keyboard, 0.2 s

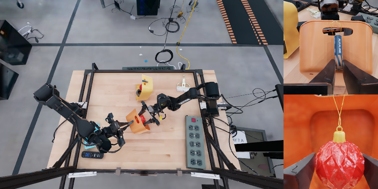R -15 805 183, -82 16 -55, -55 7 83, 57. L -91 739 141, 79 45 42, 47 -1 -88, 9. Camera 924, -1 91 41, 100 1 0

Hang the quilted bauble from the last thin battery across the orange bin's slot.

R> x41 L> d3 f2 w3 x9
